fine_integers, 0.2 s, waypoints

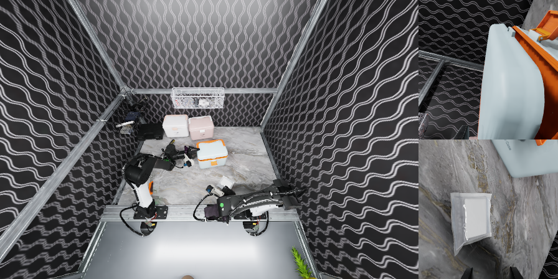R 101 -153 131, 73 -9 -68, 59 -44 68, 30. L 351 23 161, 22 -97 -3, -26 -3 -96, 39. Camera -119 -57 879, 63 0 -78, 0 -100 0
10137,-15317,13086,21494,12860,8624,2994,35070,2334,16079,5388,-21629,21724,3893

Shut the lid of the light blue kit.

10335,-15930,13055,21109,12872,8348,3078,33507,3468,16331,4243,-22053,22245,3824
